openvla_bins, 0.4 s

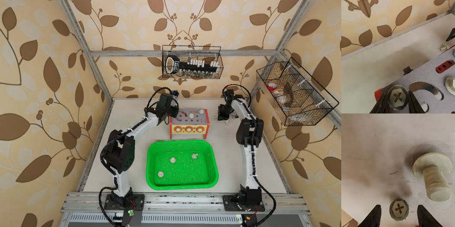R 362 22 1064, -12 44 89, -19 87 -46, 51. L 30 -36 904, 42 -18 89, 86 40 -33, 30. Camera 875, -1 -63 -77

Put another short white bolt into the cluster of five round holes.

128 128 128 128 128 128 139 128 128 128 128 128 128 0
